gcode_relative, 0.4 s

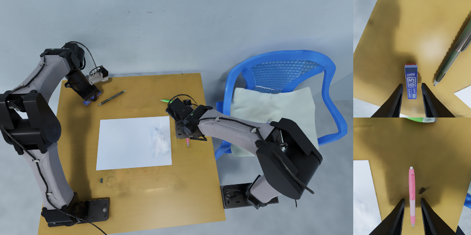R 267 -100 13, 19 -1 -98, -1 -100 1, 33. L 456 303 21, -2 0 -100, -73 -69 1, 38. Camera 59 -4 729, 36 -8 -93, -9 -99 5

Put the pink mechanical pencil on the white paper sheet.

T1 G91 G1 X0.0 Y0.0 Z0.0 A0.0 B0.0 C0.0 S33.3
T2 G91 G1 X0.0 Y0.0 Z0.5 A0.0 B0.0 C0.0 S39.0
